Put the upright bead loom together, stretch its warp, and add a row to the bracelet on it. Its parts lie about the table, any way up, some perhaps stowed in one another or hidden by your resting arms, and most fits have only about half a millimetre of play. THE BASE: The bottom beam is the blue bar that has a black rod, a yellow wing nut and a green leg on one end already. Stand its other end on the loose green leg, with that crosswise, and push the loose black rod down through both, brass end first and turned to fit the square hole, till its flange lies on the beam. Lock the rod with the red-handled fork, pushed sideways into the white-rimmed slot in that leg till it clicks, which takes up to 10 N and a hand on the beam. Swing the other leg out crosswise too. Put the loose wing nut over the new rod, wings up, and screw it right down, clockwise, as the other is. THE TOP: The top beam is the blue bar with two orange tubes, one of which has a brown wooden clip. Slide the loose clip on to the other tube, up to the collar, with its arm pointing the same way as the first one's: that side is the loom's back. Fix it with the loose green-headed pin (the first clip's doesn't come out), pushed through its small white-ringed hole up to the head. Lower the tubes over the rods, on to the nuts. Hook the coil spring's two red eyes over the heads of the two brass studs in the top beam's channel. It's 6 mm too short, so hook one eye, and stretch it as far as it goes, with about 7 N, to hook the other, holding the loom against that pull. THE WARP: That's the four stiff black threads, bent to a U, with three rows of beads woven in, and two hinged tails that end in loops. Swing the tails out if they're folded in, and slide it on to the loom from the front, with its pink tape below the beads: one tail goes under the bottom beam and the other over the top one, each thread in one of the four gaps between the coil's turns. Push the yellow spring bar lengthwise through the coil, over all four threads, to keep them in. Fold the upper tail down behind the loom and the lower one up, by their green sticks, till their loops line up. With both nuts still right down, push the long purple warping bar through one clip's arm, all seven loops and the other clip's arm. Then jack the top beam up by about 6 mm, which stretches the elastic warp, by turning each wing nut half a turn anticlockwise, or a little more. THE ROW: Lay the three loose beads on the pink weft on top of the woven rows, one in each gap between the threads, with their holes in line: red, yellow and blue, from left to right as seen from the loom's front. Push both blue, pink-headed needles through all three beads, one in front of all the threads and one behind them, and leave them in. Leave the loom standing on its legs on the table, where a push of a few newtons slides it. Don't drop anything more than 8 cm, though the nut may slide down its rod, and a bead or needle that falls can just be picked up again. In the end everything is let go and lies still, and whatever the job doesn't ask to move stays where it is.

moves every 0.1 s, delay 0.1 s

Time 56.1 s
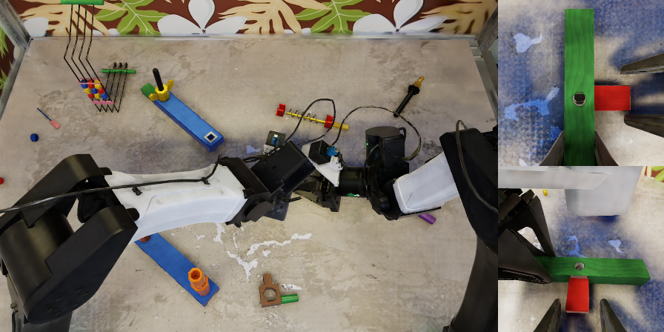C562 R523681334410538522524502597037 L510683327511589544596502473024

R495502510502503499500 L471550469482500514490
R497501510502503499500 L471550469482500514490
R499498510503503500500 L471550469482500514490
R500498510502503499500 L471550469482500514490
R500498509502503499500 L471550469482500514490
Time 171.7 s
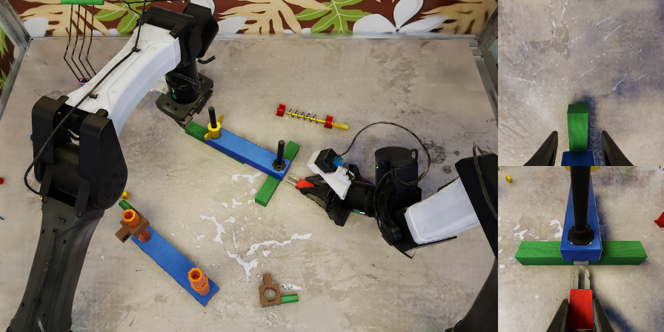C562 R530682331424548543550501587022 L471673365495600506552497586041

L499501499
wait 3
L500503502
L499506503
L498507503
L498509504
L498511504500500499500
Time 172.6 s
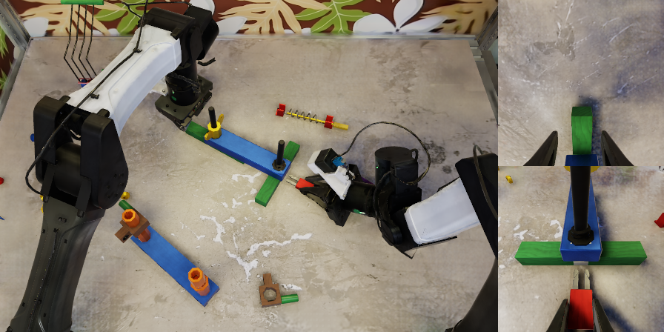C562 R530681332424548543550501587022 L470674365494600505552499586041

L499512503
L499513502
L499513502
L498512502
L499512502
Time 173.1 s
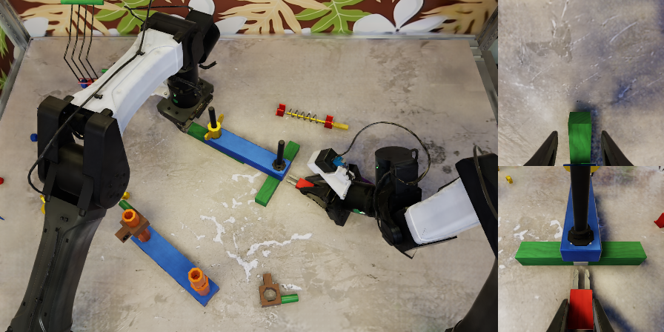C562 R530681332424548543550501587022 L470677365494600505552499586041

L498513502
L498512502
L498509502
L498506503
L498505502
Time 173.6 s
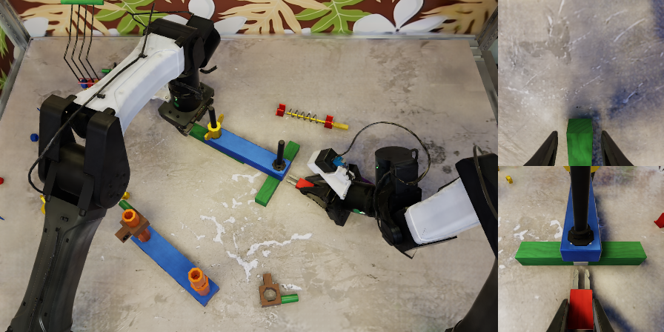C562 R530681332424548543550501587022 L470680365494600504552499586041

L498505502
L498504501
L498502501
hold
hold
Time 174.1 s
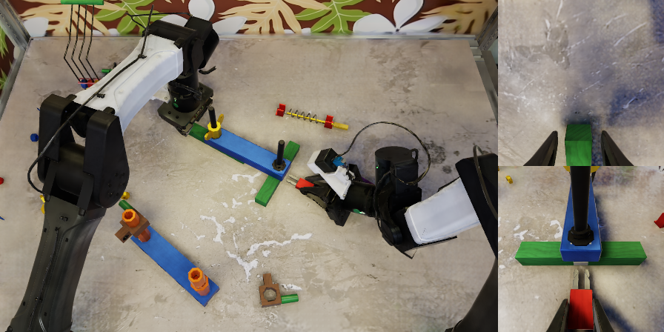C562 R530681332424548543550501587022 L470681366494600505551499586041

hold
L502500499
hold
hold
L501500499499500500460
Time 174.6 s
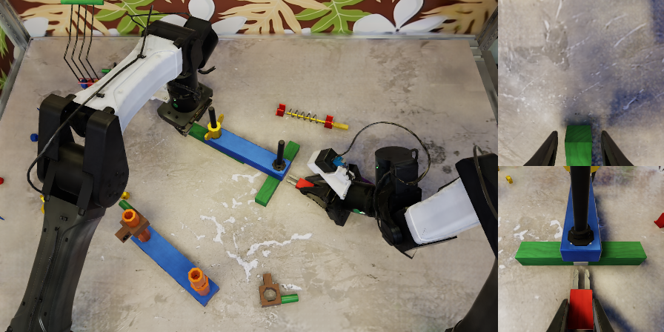C562 R530681332424548543550501587022 L470681366494600505552499586041

L501500499500500500460
L501499500500500500478
L501499500500500500477
L501499500500500500477
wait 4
R499500500
R498499501
R497499502499499500490
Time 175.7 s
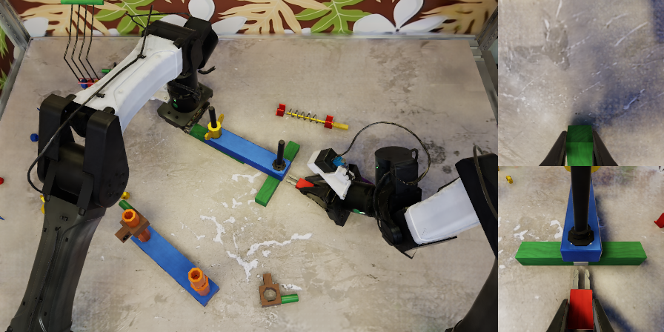C562 R529681331424548543549501587022 L470681366495600504552499586024

R497498503
R497498504
R496498504
R497499503
R498500503
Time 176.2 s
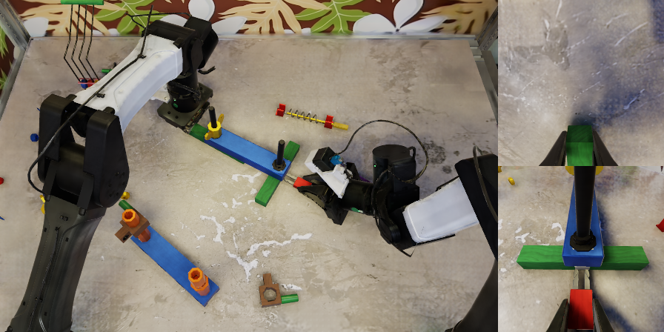C562 R528681332423548542548500587022 L470681366495600504552499586024

R500500503
R500500503
R500500503
R500500503
R500500502
hold
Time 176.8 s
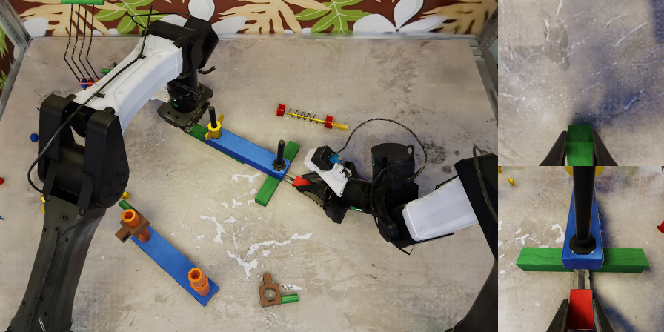C562 R528680332423548542548501588022 L470681366495600504552499586024

hold
hold
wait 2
R498500502
R497500503
R495501504
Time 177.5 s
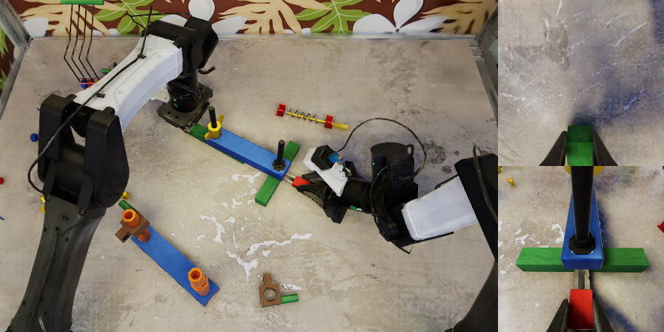C562 R528680332423548542548502588022 L470681366495600504552499586024

R495503504
R494502505
R500500500
R500500500
hold
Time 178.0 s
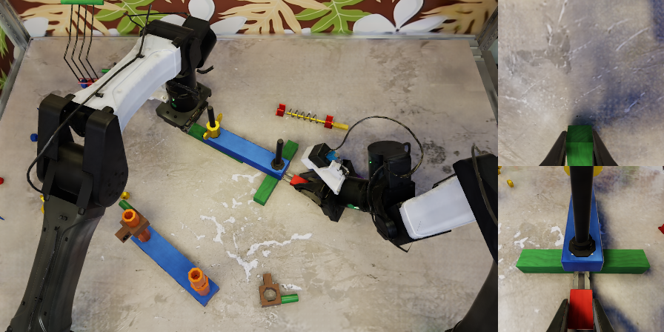C562 R527680333423549542549502587022 L469681366494600504551499586024

hold
R503501499500500500490
R506501498
R506501498
R507502496499500499490
R509503494
R508503494
R506504493
R504505493
R504505493
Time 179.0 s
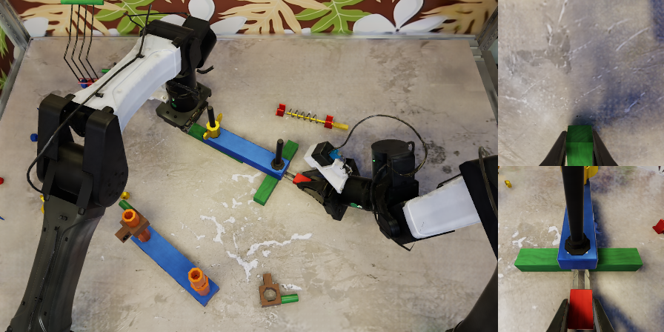C562 R528680333424549543550502587022 L469681366494600504551499586024

R504505493
R503504493
R503504494
R501502497
hold
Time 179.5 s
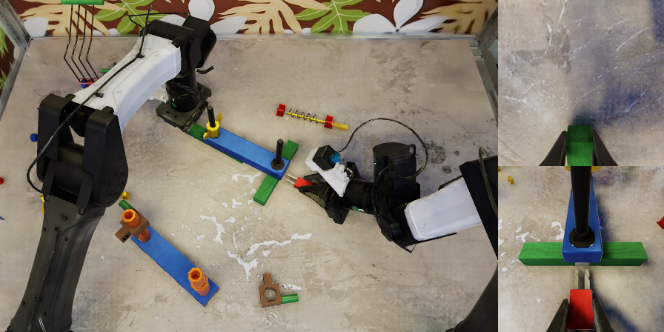C562 R529681332424550541549502587022 L469681366494600504551499586024

hold
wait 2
R498500501
R497499502499500499490
R496499503
R496498505499500498490
